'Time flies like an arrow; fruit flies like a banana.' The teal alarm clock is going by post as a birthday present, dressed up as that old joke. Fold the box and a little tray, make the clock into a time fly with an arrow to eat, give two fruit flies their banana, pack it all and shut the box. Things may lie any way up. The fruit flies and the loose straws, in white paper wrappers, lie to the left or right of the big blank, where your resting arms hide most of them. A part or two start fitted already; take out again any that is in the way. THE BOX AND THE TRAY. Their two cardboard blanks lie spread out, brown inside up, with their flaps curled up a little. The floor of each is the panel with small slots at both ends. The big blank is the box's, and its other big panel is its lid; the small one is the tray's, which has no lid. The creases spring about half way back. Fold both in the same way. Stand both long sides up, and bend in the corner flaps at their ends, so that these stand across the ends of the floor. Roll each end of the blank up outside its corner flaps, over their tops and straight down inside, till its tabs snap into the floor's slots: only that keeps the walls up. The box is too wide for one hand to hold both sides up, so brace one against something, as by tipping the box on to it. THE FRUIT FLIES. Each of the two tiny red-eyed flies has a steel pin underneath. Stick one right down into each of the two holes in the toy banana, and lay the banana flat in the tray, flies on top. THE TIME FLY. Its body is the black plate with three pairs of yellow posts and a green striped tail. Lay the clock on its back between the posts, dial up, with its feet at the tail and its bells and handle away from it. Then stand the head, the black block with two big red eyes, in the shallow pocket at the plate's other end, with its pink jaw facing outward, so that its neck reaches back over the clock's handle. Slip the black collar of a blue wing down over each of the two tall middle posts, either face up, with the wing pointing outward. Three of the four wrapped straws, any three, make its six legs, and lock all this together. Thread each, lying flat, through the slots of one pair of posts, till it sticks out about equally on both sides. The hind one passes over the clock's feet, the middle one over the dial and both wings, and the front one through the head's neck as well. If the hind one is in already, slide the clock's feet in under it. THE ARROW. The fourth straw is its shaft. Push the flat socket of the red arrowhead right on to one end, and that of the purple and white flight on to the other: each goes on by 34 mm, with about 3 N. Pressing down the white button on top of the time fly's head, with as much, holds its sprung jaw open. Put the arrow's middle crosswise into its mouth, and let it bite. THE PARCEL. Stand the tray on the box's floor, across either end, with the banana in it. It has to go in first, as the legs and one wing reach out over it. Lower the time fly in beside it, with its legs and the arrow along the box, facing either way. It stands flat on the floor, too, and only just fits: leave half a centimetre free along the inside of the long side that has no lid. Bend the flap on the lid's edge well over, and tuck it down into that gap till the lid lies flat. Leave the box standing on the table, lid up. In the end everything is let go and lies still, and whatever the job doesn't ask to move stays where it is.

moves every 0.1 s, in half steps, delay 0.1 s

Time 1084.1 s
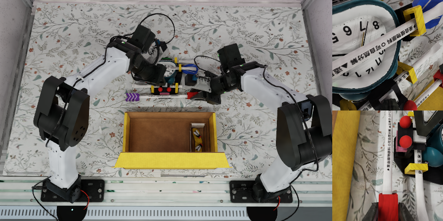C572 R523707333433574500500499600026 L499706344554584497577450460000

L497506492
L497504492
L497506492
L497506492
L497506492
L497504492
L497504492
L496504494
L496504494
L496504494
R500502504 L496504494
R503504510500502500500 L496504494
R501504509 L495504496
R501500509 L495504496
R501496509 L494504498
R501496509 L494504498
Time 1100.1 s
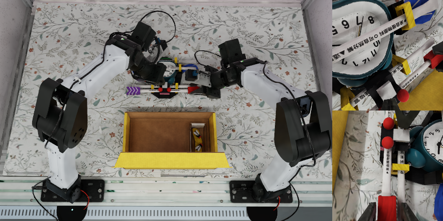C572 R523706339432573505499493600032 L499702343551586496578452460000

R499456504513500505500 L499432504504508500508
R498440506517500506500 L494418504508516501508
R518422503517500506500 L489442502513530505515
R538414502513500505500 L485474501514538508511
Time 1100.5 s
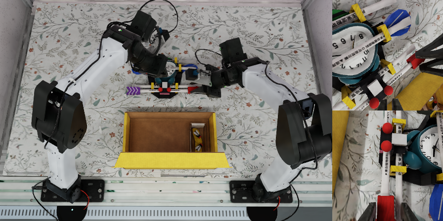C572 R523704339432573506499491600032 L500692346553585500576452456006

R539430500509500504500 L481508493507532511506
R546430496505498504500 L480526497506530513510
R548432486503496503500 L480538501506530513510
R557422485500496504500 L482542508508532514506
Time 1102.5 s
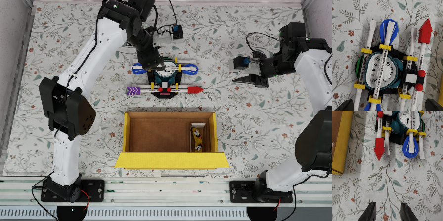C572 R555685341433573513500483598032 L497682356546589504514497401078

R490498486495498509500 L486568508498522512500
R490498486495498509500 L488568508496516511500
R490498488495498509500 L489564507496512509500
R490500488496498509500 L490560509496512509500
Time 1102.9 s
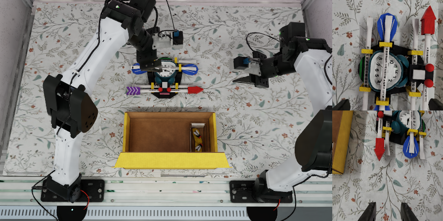C572 R555685341433573512499483599032 L497685357544590503503501400084

R490498488496498509500 L492564510495510507500
R490498488496498509500 L491564507493508508500
R490498488496498509500 L491560507493506508500
R490498488496498509500 L490554503491504507500
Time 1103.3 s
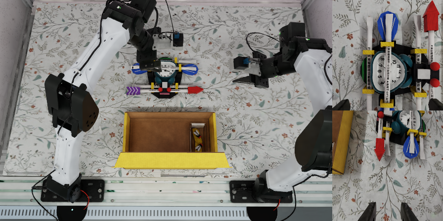C572 R555685341433573512499483599032 L497687358543590503498504400084

R490498488497498507500 L490550503491502507500
R492500488495498507500 L490548503491500507500
R493502489496500505500 L490548503492500505500
R495502492 L490548503492500505500
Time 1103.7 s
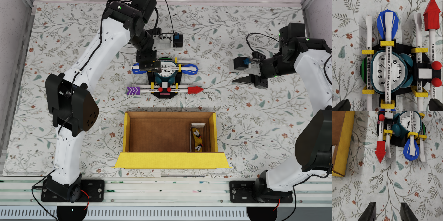C572 R554685340431572512499483599032 L497688358543590503497505400084

R497502492 L491548501489500507500
R496500494 L490548498489500507500
R496500494 L488548498489500507500
R498500495 L488548498489500507500
R498500495 L488548498489500507500
R498500495 L488548498489500507500
R498500495 L488548498489500507500
R498500495 L491546496489500507500
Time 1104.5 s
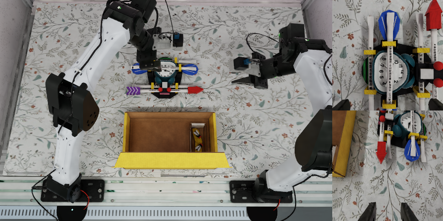C572 R554685340431571511499484599032 L496688359543590503497505400084

R498500495 L493538495490500505500
R498500495 L498520495494500504500
L498506495
L498504495
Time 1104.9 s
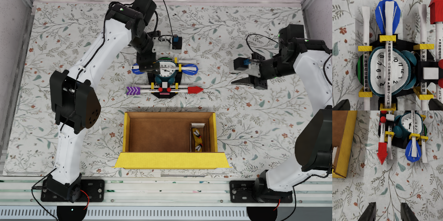C572 R554685340430571511499484599032 L496693359541591500497501400084

L500502496
L500502496
L500502496
L500502496
L500502496
L500502496
L500502496
L500502496
L500502496
L500502496
L500502496
L500502496
L500502496
L500502496
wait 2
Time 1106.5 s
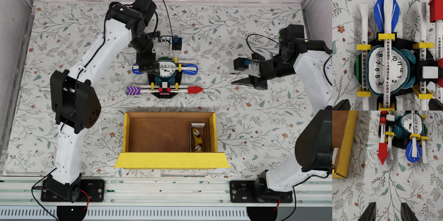C572 R554685339430571511500485599032 L495694359540592499497500400084

hold
L507516498
L514534497
L518550498
L518552503
L521534508
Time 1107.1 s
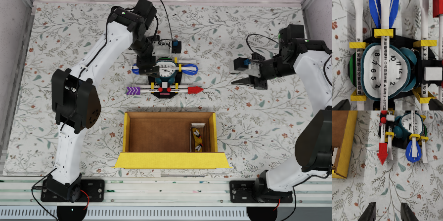C572 R554685339430571511500485599032 L495699358539592498497499400084

L522530509
L521528506
L518530503
L518528503
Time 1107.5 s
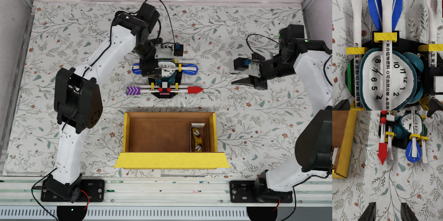C572 R554685339430571511500485599032 L497703358539592499496500400084

L516524502
L515522501
L515522501
L515524499
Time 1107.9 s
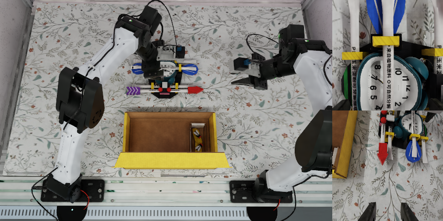C572 R554685339430571511500485599032 L498706359540592499496500400084

L513520501
L511514500
L509510499
L507506498
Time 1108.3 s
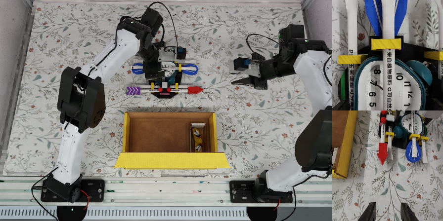C572 R554685339430571511500485599032 L499708359540592499496500400084

L507506498
L507506498
L507506498
L507506498
L507506498
L507506498
L507506498
L507506498
L507506498
L505506498
L503506497
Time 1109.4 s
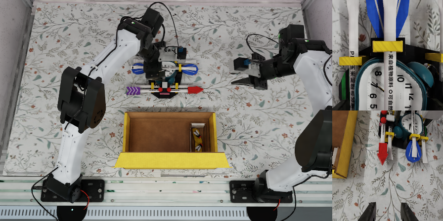C572 R554685339430571511500485599032 L500708359540592499497501400084

L501504498
hold
hold
hold
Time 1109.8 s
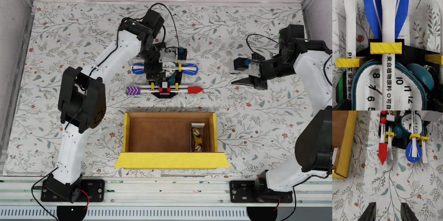C572 R554685339430571511500485599032 L500709359540592499497500400084

L500500500500500500491
L500498500500500500491
L500498500501502498482
L500498500500502500482
L500498500500500500482
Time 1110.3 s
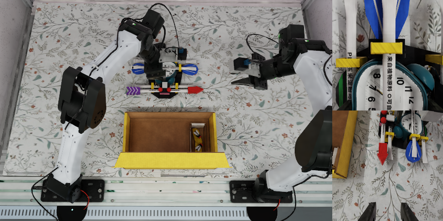C572 R554685339430571511500485599032 L500709359540592499497500400072

L500498500500500500491
L500498500500502500491
L500498500500500500491
hold
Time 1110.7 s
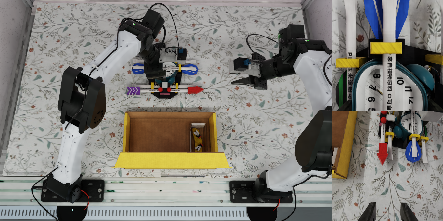C572 R554685339430571511500485599032 L500709359540592499497500400072

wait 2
R498476482497500497494 L500490500
R494452466495500496494 L500482500
R495438457494500493500 L500476500
R495444440493502489490 L501460498
R492462424489502485492 L501446496
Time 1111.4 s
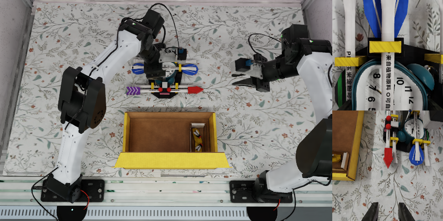C572 R553679335430571510500486599024 L500708358539592499498500400072

R495482412485502484494 L503436497
R498496405481502482491 L504430495
R501502406480504480492 L507420494503502493490
R503504407480504480500 L508414495505502493490
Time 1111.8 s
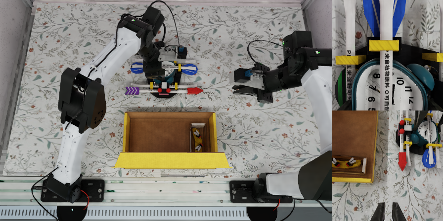C572 R551673322433574507499490599011 L499705357537593497498498400072

R502524415482504480493 L509406488505502491490
R504548422484506481495 L510398480505502491490
R505550446487504482500 L507412481505502491490
R508534479494504487500 L507400475505500491490
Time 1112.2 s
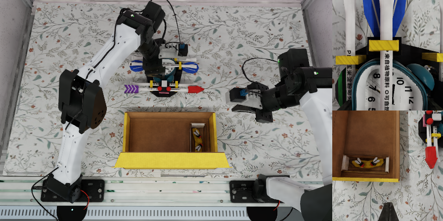C572 R549676307438579501500499600000 L499700356536593496497497400072

R510514508502502490500 L507384471508500490490
R510510512503502493500 L509372459511500489490
R509510510501502492500 L510368446513502488490
R508510507501500492500 L511382427514502486490
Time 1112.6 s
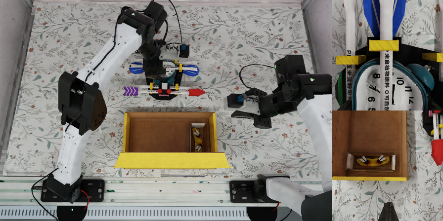C572 R549677305440580500501500600000 L499695351535594494497494400072

R508510507501500492500 L507410413511502487490
R508510507503500493500 L509434409511500489490
R508508507502500494500 L515444420513500488490
R508508507502500494500 L519444428514500486490
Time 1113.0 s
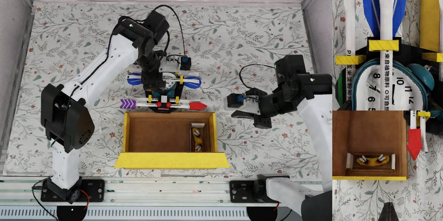C572 R550678305440580501501500600000 L499689336534594492496493400072

R506508507500500494500 L519442432516498485490
R506508507500500494500 L519442432517498483490
R508508507502500494500 L518442430515498482490
R508508507502500494500 L520444431515498484490
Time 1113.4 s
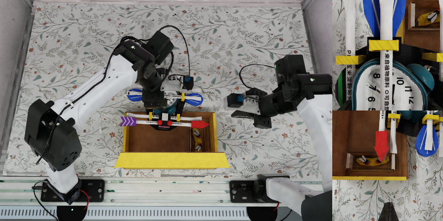C572 R550678305440580501502500600000 L500689322533594492494493400072

R506508507502500494500 L520446431513498483490
R506508507502500494500 L518450458513496483490
R506508507502500494500 L517452461513496483490
R508508507500500494500 L516454468513496483490
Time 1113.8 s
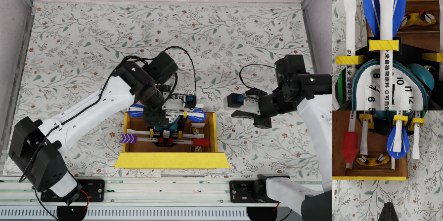C572 R550678305440580501502500600000 L501688309533594492493494400072

R508508507500500494500 L513456464512498485490
R506508507500500494500 L514452473510498485490
R506508507500500494500 L516458480510498485490
R506508507500500494500 L513464488511498483490
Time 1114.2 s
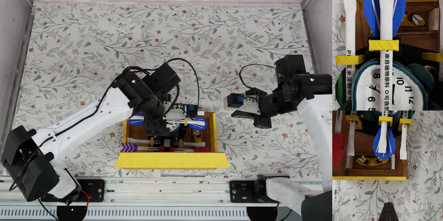C572 R550678305440580501502500600000 L501688303533594493494495400072

R506508507502500494500 L513468488510498485490
R506508507502500494500 L514466490510500485490
R506508507502500494500 L517464494511500483490
R507508505 L515466495511500483490
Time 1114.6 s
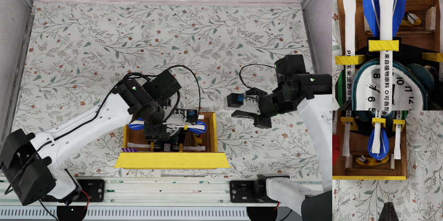C572 R550678306440580501502500600000 L501689300533594494494495400072

R505508504 L513470494511500483490
R505508504 L513470494508500484490
R505506504 L513468499508500484490
R505506504 L515460506508500484490
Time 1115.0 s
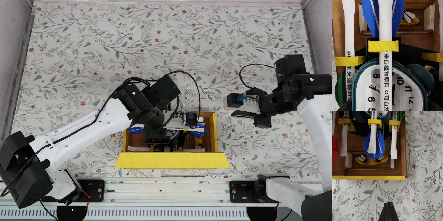C572 R550678306441581501502500600000 L501691298533594494494495400072

R505506504 L516456508511500483490
R505506504 L517456506511500483490
R505506504 L517456506511500483490
R503506503 L515456506511500483490
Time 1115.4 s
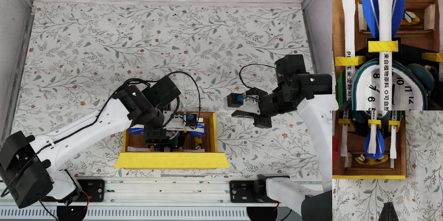C572 R550678306441581501502500600000 L501692298533594494495495400072

R503504503 L515456506510500485490
R501504503 L513456505510500485490
L514456508508500484490
L514456508508500484490
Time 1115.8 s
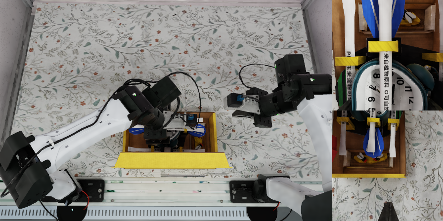C572 R550678306442582502502499600000 L501692298533594494495496400072

L514454508509502482490
L515456506509502482490
L515456506508502484490
R500500500 L500500500500500500490
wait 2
L502490501
L506482502502500494490
L506482502502500494490
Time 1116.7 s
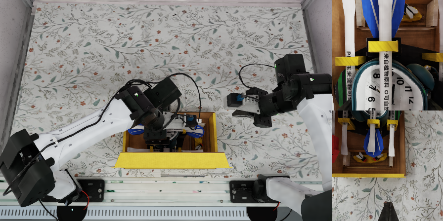C572 R551678306442582502502499600000 L501694298530595493496494400072

L506482502502500494490
L506482502502500494490
L506482502502500494490
L506482502502500494490
L506482502502500494490
L507482503502500494490
L507482503502500494490
L508484501502500494490
L508484501502500494490
L506484500502502494490
L506484502502502494490
L506484502502502494490
L506484500502502494490
L508484501502502494490
L508484501503502493490
L508484501503502493490
L508484501503502493490
L508486501502502494490
L506490500
L502498501501500498490
L500502500500500500490
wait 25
L504488501501500496490
L507478503503500493490
L509472504506502489490
R500502500 L511466504507502488490
L513466505507502488490
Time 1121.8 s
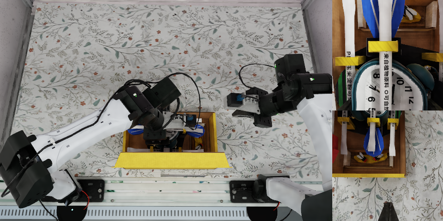C572 R551678306442582502502499600000 L501692298532595494496496400072

L513468505505502487490
L516470504505502487490
L518468505505504487490
L515470506507504488490
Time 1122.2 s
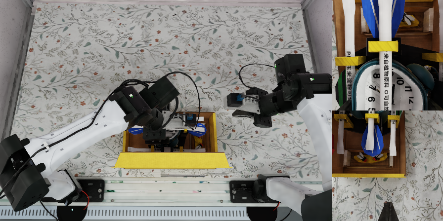C572 R551678306442582502502499600000 L501690298535594496495497400072

L515474506504502489490
L513478505505502491490
L513480505503502493490
L512482507503502493490
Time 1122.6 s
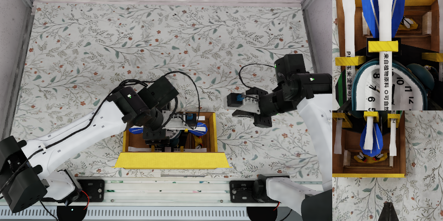C572 R551678306442582502502499600000 L502689298537593496495498400072

L512482507503502493490
L511482506505502493490
L511482506505502493490
L511482506505502493490
L511482506505502493490
L512482507505502493490
L511482506505502493490
L511484506502502494490
L509486505502502494490
L509486505
L509486505
L509486505
L509486505
L509486505
L509486505
L507488505
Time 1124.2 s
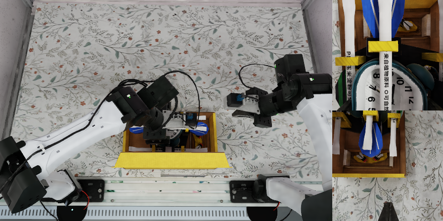C572 R551679306442582502502499600000 L503688298538592497495499400072

L505492504
L501496503
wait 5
L503504499502498501490
L502510494502496501490
L503518493502494501490
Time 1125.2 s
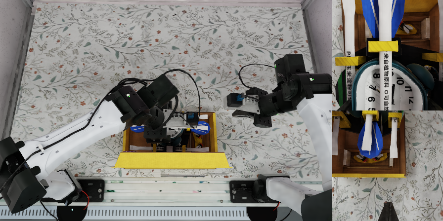C572 R551679306442582502502499600000 L503686298540592497494500400072

L500528489500492500490
L495542490499492504490
L493552491498494506490
L495542496498494506490
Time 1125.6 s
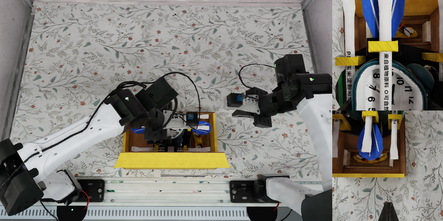C572 R551679306442582502502499600000 L504688298542591499495501400072

L497542497500496504490
L497542497500496504490
L495546496500496506490
L493540495497496507490
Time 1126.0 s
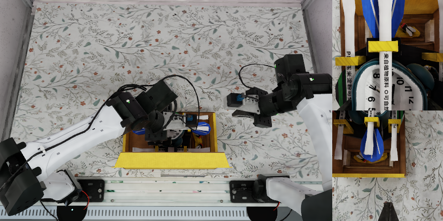C572 R551679306442582502502499600000 L504690298543590499496501400072

L495538496500496506490
L495542496499496508490
L493548495497496507490
L491548495496496509490
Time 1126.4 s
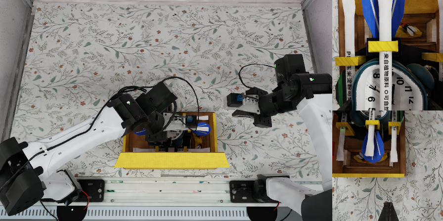C572 R551679306442582502502499600000 L505692298544590500496502400072

L491544495496496509490
L491540495496496509490
L491538495496496509490
L491538495496496509490
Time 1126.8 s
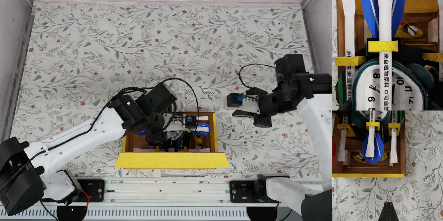C572 R551679306442582502502499600000 L505693298544590500496502400072

L489538494496496511490
L489538494496496511490
L489538494496496511490
L489538494496496511490
L489538494496496511490
L489538494496496511490
L489536494496496509490
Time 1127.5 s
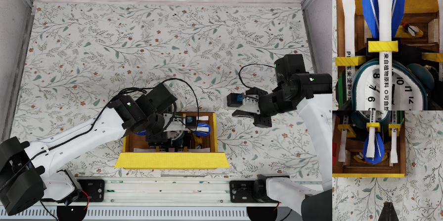C572 R551679306442582502502499600000 L505694298544590500496502400072

L491526495497496507490
L496510499
hold
hold
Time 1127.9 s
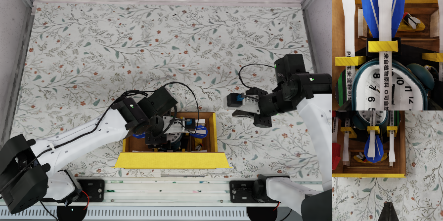C572 R551679306442582502502499600000 L503698297540591499497500400072

hold
L501510503
L501518503
L500528500
L498534499
L498534499
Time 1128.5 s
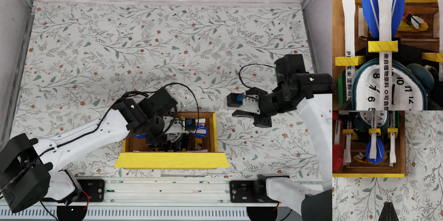C572 R551679306442582502502499600000 L504700297540591499498500400072

L502528501
L501520503
L502518501
L502518501
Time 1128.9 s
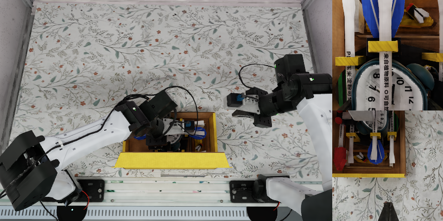C572 R551679306442582502502499600000 L503704297540592499498500400072

L500518500
L499518502
L499518504
L499514504
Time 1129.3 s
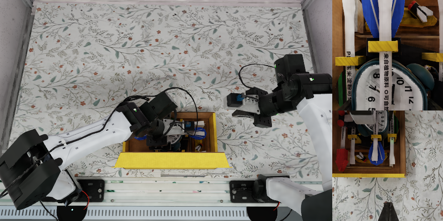C572 R551679306442582502502499600000 L504706297540591500498500400072

L497510503
L496508500
L496506500
L496506500
